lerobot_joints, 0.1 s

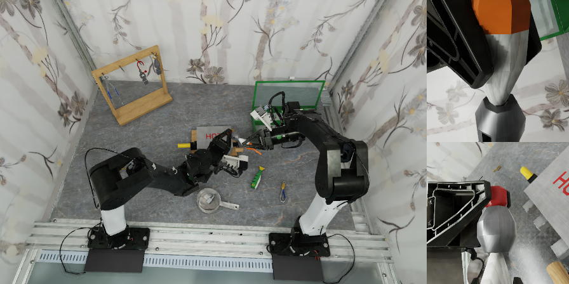R joints 5 102 71 -59 -69 -41, 301 -119 175, -8 93 -36, 69 -21 -70, 24. L joints -58 105 44 63 -30 105, 327 -53 191, 88 -47 0, 12 23 -97, 17. Camera -149 -6 903, 53 0 -85, 3 -100 1
{"right_j1.pos": 5.4, "right_j2.pos": 101.6, "right_j3.pos": 71.3, "right_j4.pos": -58.5, "right_j5.pos": -68.7, "right_j6.pos": -41.0, "right_grip.pos": 25, "left_j1.pos": -58.0, "left_j2.pos": 105.1, "left_j3.pos": 43.6, "left_j4.pos": 63.1, "left_j5.pos": -29.9, "left_j6.pos": 104.5, "left_grip.pos": 18}

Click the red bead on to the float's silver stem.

{"right_j1.pos": 5.3, "right_j2.pos": 101.6, "right_j3.pos": 71.3, "right_j4.pos": -58.1, "right_j5.pos": -69.0, "right_j6.pos": -41.1, "right_grip.pos": 0, "left_j1.pos": -58.2, "left_j2.pos": 104.9, "left_j3.pos": 43.7, "left_j4.pos": 62.8, "left_j5.pos": -29.4, "left_j6.pos": 104.5, "left_grip.pos": 29}
